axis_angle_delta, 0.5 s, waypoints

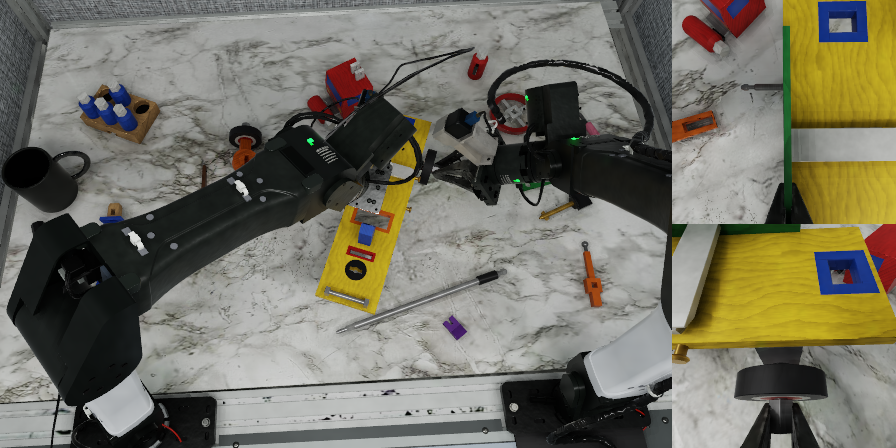R 350 -149 79, 27 75 -60, 93 -37 -4, 14. L 316 -10 133, 46 -17 -87, -35 -94 -1, 4. Camera -24 27 790, 38 -1 -93, -5 -100 -1

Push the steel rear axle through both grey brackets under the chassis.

right position: 0.0 -0.1 -0.2; rotation: -0.96 -0.07 -0.27 1.0; gripper: 3.1
left position: 0.1 -0.1 0.2; rotation: -0.51 -0.59 0.62 0.5; gripper: 0.0
